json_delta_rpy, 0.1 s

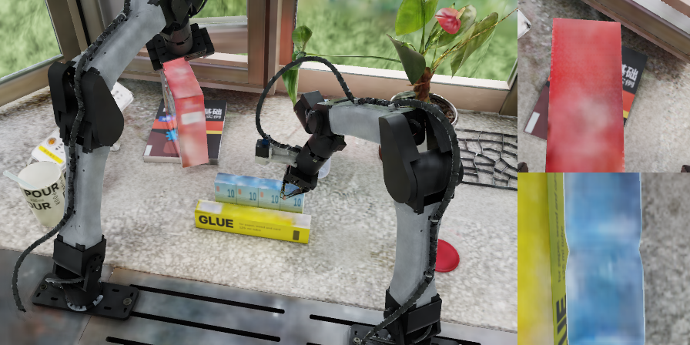R 296 -47 83, -3 43 -90, 100 -1 -4, 30. L 466 224 281, 57 15 -81, 46 -87 16, 93. Camera -448 -105 833, 72 12 -68, 18 -98 2

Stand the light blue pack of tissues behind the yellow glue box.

{"right": {"rotation": {"roll": 0.1, "pitch": -0.1, "yaw": -0.3}, "grip": 0.20}, "left": {"position": {"x": 0.0, "y": -0.1, "z": -0.4}}}
